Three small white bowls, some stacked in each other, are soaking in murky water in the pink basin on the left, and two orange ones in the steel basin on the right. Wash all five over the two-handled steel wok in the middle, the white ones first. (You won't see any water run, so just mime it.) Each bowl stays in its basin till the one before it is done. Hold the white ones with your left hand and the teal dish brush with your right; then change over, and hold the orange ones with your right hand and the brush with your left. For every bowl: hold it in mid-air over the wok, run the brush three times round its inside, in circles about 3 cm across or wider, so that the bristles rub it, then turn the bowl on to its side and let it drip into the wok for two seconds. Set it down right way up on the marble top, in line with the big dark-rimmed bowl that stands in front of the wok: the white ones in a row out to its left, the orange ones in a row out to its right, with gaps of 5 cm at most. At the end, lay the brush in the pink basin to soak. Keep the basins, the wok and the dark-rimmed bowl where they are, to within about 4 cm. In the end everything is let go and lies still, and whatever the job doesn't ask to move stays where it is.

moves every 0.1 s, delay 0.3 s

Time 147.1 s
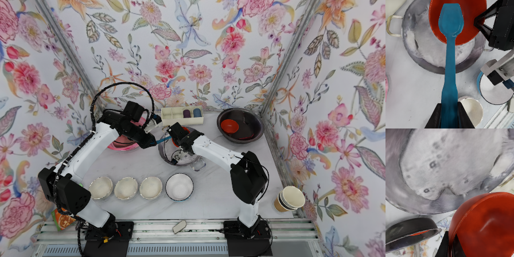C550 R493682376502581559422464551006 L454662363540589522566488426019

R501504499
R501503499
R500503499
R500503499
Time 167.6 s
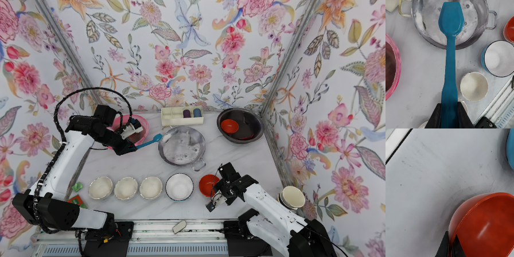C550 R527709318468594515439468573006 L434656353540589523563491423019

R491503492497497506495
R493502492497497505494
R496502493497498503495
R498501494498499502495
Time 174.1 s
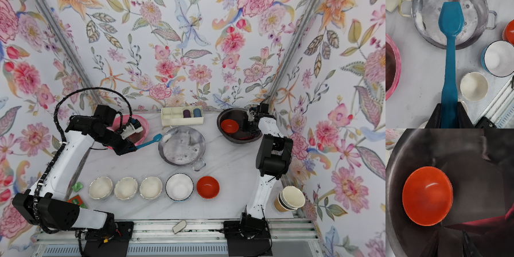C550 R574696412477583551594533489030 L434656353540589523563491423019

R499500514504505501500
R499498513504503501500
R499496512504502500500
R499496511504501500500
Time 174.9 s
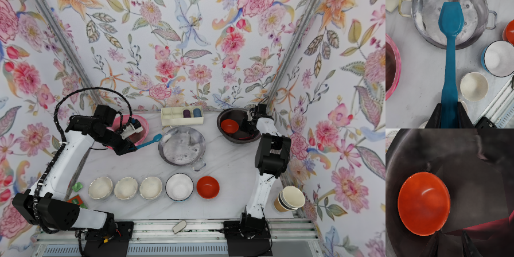C550 R574698415479583552592535482030 L434656353540589523563491423019

R500495505
R501497503
R500498501
hold
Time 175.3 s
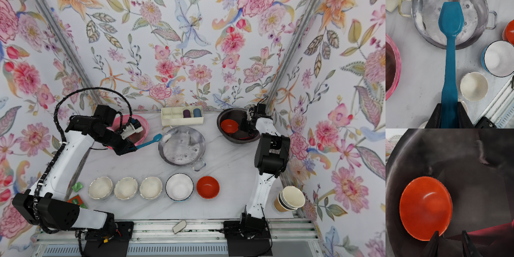C550 R574698417479581554592535482030 L434656353540589523563491423019

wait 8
R498510506
R496517513500501500500
R496518515
R495515514
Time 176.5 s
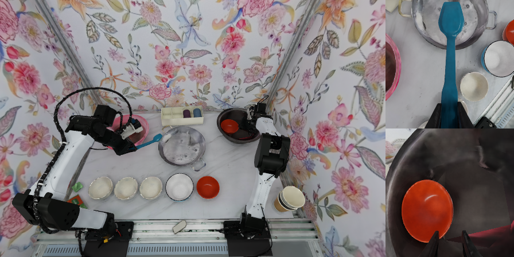C550 R574697417480581555592535483030 L434656353540589523563491423019

R497508514503501499500
R500503515504501498500
R501503514504501498500
R500503512503501498500
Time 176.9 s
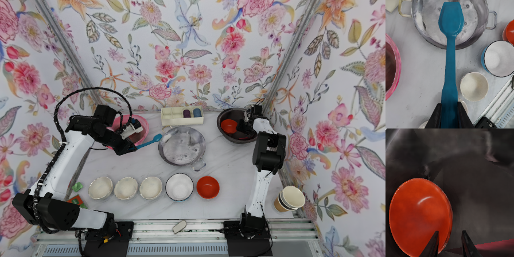C550 R572705420478582552591536482030 L434656353540589523563491423019

R500504510
R500504510
R500503510
R501502509
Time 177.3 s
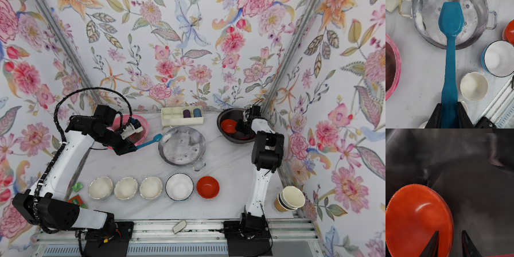C550 R571708422478582554592536482030 L434656353540589523563491423019

R501500508
R501498506
R502496506
R502496505
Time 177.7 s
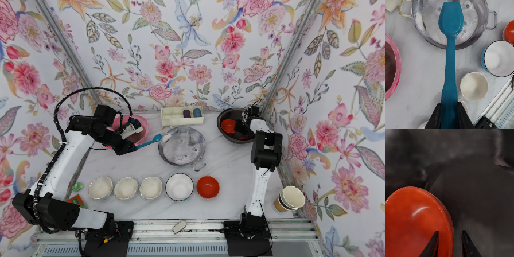C550 R571710424478582553592536482030 L434656353540589523563491423019

R502496505
R502496505
R501496504
R501498503
R501499502
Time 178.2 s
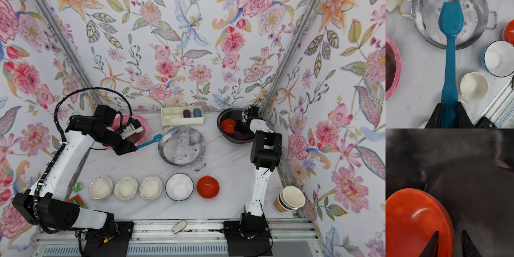C550 R571710424479581554592536482030 L434656353540589523563491423019

hold
hold
hold
hold
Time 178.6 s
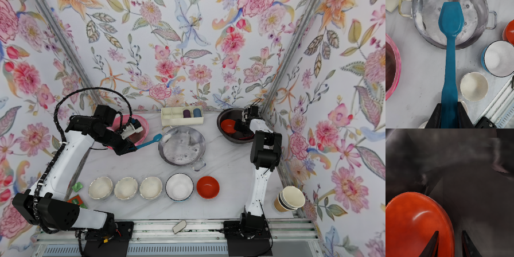C550 R571709425480581555592535482030 L434656353540589523563491423019

hold
R500500499499499501470 L500499497499493499490
R500500499499499501470 L500499495497487499490
R501486499499499501489 L501498493497485499490
R501473497499499501495 L500500493497485500490
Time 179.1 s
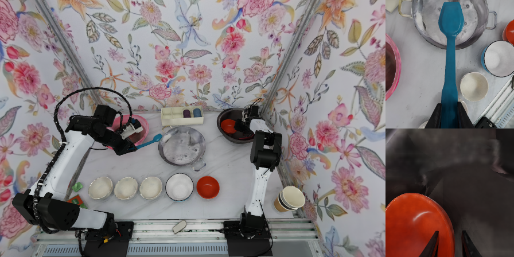C550 R571709425480581556592535482020 L434656353540589523564491423019

R502464498500499500495 L499503495497487501490
R502453499501499500495 L498504497497488502490
R503447496 L498504497497488502490
R503447496 L498504498498489502490
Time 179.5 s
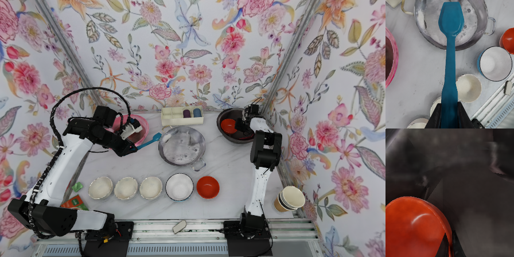C550 R571707426480582554592535481006 L436654350540588525571488431019

R504445494503497499495 L498503497498489501490
R506444492504496498495 L498503498498489501490
R508440491505495497495 L498503498498488501490
R497436490510494494495 L499503498498488502490
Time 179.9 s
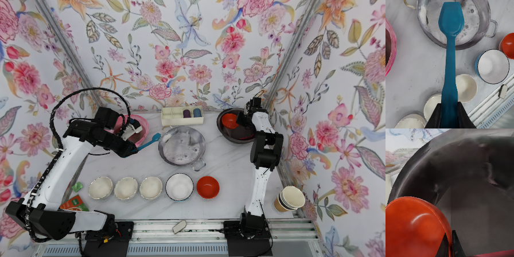C550 R572696428480581555592535481006 L437654348537589526577486438019

R484436487515493491495 L500503497498488502490
R479445485515493491495 L499503498499490502490
R469454486516493492495 L498503499499490502490
R464462490517494492495 L498503500499490502490
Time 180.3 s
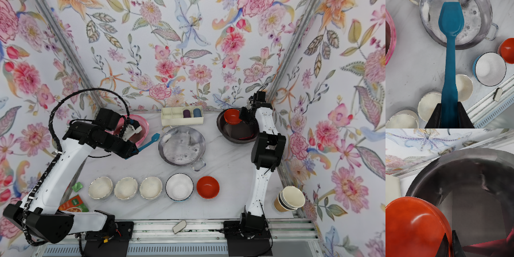C550 R574686427481581556593532485006 L438654346536590527582484445019

R464473487515496493495 L499504500499490502490
R463474486515497493495 L500504500499490502490
R465472487515498494495 L499503500499490502490
R466470486516498494495 L499503501499489502490
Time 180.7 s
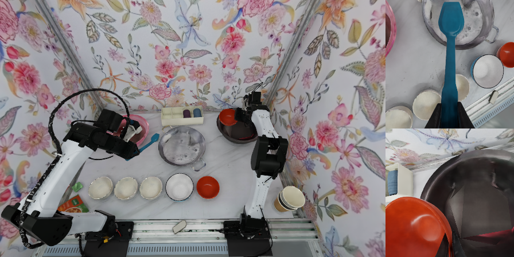C550 R563680420482578560596527493006 L439653345534590528585483451019

R478469493515500496495 L497503502499491502490
R478470492514500497495 L499502502500491502490
R475472491514500497495 L500501502500492502490
R469476485514500496495 L503501501500492502490
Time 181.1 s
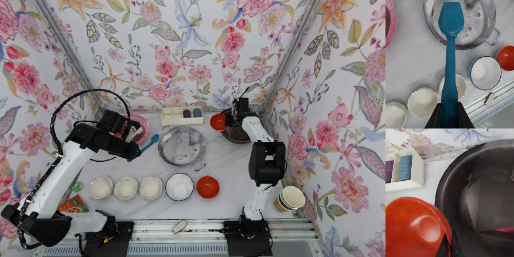C550 R550681413483576563598521501006 L441653344532591528589482457019

R475475489513500497495 L500501503501493502490
R475473490513500498495 L504500504502494502490
R476473490514500498495 L508499506502495502490
R471476485514500497495 L513499506503497501490
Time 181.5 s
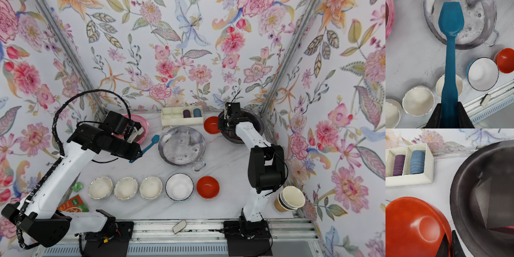C550 R540681408484574566598517505006 L443654343531591528590481462019

R477475489513500498495 L508499509503497501490
R475474490513500499495 L509500512503497502490
R476474490514501499495 L511501514503497502490
R472477486514500498495 L515501515503497502490
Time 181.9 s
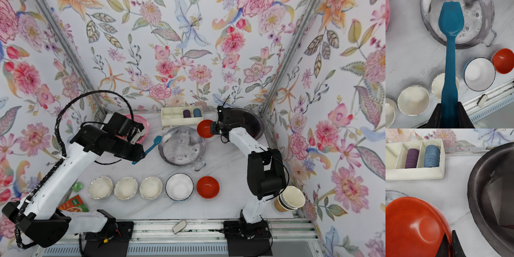C550 R529681403484571568599512510006 L446653341531591528591481463019

R477476489512500499495 L510501514503497502490
R476476490512500500495 L510501515503497502490
R476476490513501500495 L511501515503497501490
R472478486513500499495 L514501515503498501490
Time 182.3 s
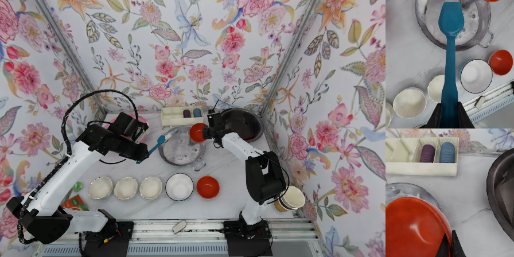C550 R519682398484569571599507515006 L450654342531591528591481462019

R476478488512500500495 L511501514503497501490
R476477488512500501495 L513504517503497502490
R479476490512501501495 L515506519503497502490
R479477490512501501495 L516508520503497502490
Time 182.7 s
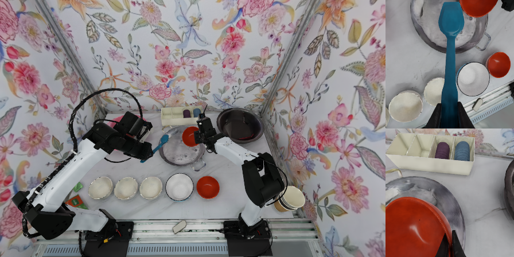C550 R508682393483567573598503520006 L454654343531591527590480462019

R479477490512500501495 L515508520504497502490
R486479494510501502495 L510504517504497501490
R497480499509503503495 L510504517504497501490
R503480503508504503495 L510505517504497501490
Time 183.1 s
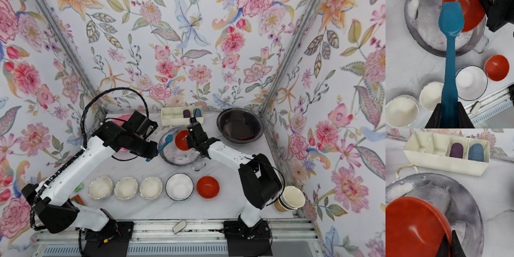C550 R499682388482564575597498525006 L459656346531591527590481462019

R506481504507504504495 L511506516503498502490
R505482503507504504495 L510506515503498502490
R504482502506504504495 L509505515503498502490
R504482502506503504495 L508504515503498502490
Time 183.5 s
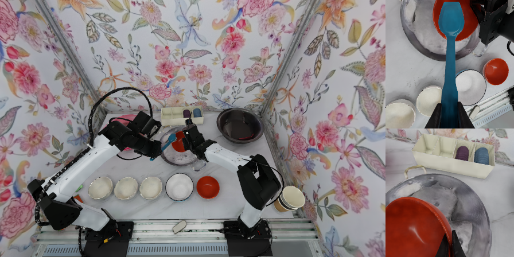C550 R496682387481562576596497526005 L462658348531591527590481462019

R503483502506503503495 L508504514503498502490
R502484502505502503495 L507504514503497502490
R501490501503501502495 L504503512503497502490
R500497500 L502502511503497501490
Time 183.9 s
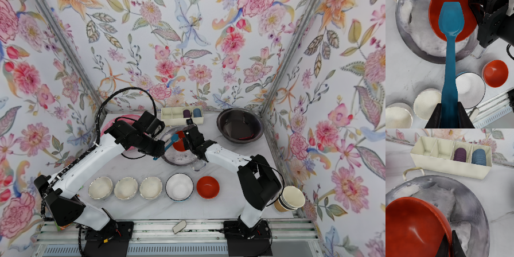C550 R496680387482560578597497524005 L465659349531591527590481462019

L501501511504498501490
R500503499 L500501510504498502490
R500503499 L500502510503498502490
R500503499 L499502509503498502490
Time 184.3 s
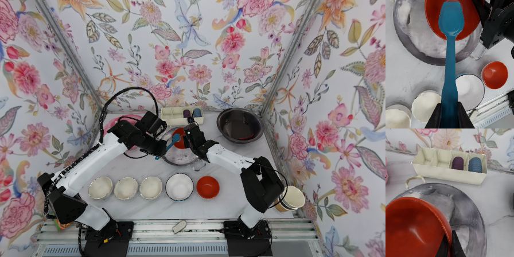C550 R497676388482557580597499523005 L466660350531591527590481462019

R500502499 L500502508502498502490
R500502500 L500501506
R500502500 L500501504
hold
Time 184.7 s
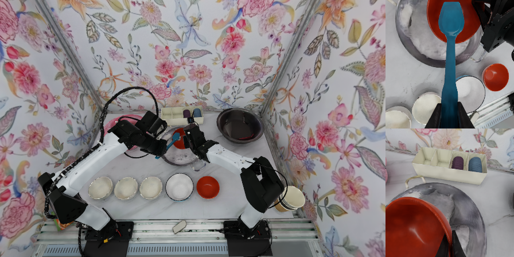C550 R497677388482557580597499523005 L466660351530591528591482462019

hold
hold
hold
hold
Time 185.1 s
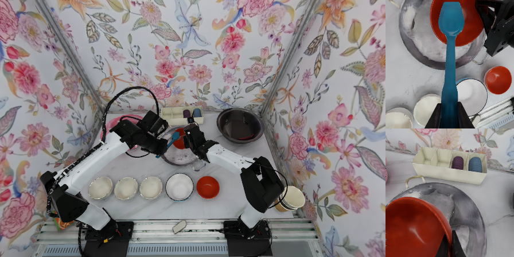C550 R497677388482557580597499523005 L466661352528591530592484463019

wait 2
L506506502
L511511504500501499490
L514514505
L512514505
L508517503
L505518502
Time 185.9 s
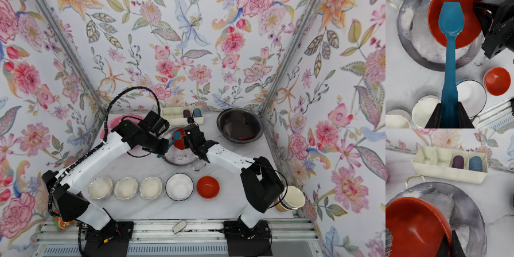C550 R497677387482557580597499523005 L468661353529591530591483463019

L503518501
L503517501
L502517501498500501490
L502518501497500502490
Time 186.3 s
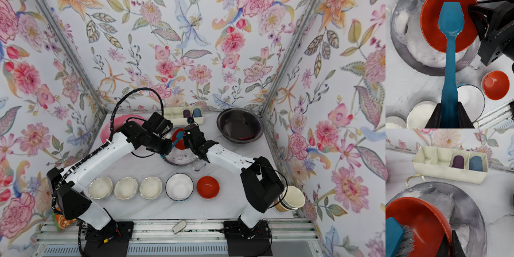C550 R497677387482557580597499523005 L471664355530590531591482462019

L501516501497500502490
L500513499
L499510498
L499508498
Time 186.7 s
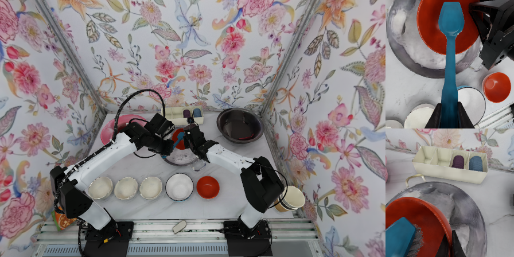C550 R497677387482557580597499523005 L473666356530590530591482462019

L499508497
L498508497
L498508497
L499505498
L500502499
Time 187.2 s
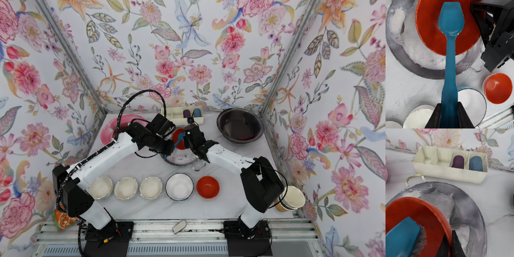C550 R497677387482557580597499523005 L473667356530591530591482463019

hold
hold
L493502513505495503490
L485503526511489507490
